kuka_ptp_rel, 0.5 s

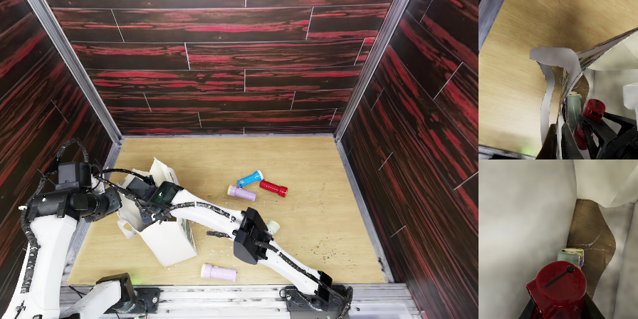R joints 66 145 146 -63 6 40, 245 235 143, 27 40 -88, 47 -85 -24, 36. L joints 9 59 65 -68 7 -17, 233 325 234, 48 -3 -88, 36 -90 23, 4. Camera -119 -59 886, 63 0 -78, -1 -100 -1

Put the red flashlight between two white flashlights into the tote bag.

R: PTP_REL {A1 0.00, A2 0.23, A3 0.47, A4 -0.23, A5 -0.11, A6 0.07}
R: GRIP(0.0)
L: GRIP(0.0)
